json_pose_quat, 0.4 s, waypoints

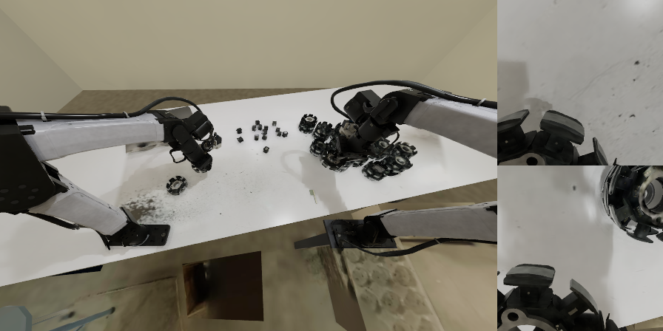R 244 -339 147, 11 -4 -99, -13 -99 2, 34. L 255 187 83, 11 -11 -99, -65 -76 1, 34. Camera -61 1 573, 54 1 -84, 0 -100 -1
{"right": {"position": [0.244, -0.339, 0.147], "rotation": [0.015, 0.996, -0.063, 0.057], "gripper": 0.034}, "left": {"position": [0.255, 0.187, 0.083], "rotation": [0.032, 0.935, -0.347, 0.071], "gripper": 0.034}}

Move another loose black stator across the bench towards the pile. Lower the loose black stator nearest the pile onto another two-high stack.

{"right": {"position": [0.229, -0.512, 0.151], "rotation": [0.028, 0.957, -0.279, 0.077], "gripper": 0.000}, "left": {"position": [0.239, 0.014, 0.082], "rotation": [0.055, 0.878, -0.464, 0.101], "gripper": 0.000}}
